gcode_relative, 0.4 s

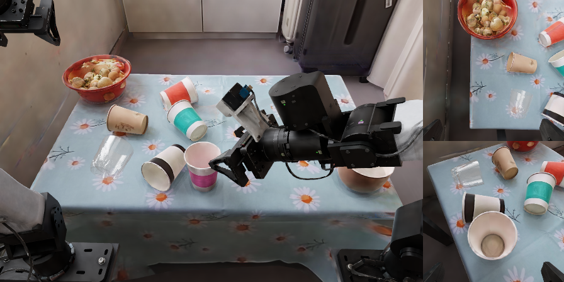R 166 -5 144, 42 72 -55, 86 -50 0, 94. L 273 356 307, 47 1 -88, 2 -100 0, 95. Camera -223 9 548, 71 3 -70, 3 -100 -1

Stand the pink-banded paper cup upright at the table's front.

M2
